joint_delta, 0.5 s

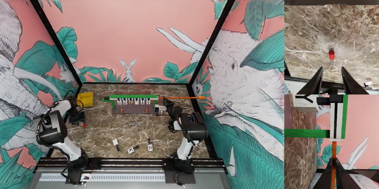R joints 2 103 27 76 -17 -90, 433 -241 160, 95 32 -1, 1 0 100, 9. L joints 16 100 66 -61 0 0, 267 398 63, -8 -3 -100, 34 -94 0, 46. Camera -118 -55 897, 63 -1 -78, 0 -100 1

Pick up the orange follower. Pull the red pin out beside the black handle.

R528504503503531499491 L500500500500500500499
